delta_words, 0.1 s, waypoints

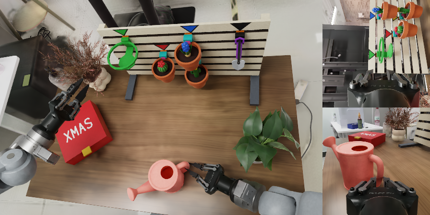R -119 805 131, -81 37 46, 49 0 87, 17. L -400 572 357, 54 8 84, -2 100 -9, 34. Camera 857, -23 89 39, 97 26 0

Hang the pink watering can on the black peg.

R left 1 up 1 tipaway 0 close 17 L left 16 near 7 tipaway 0
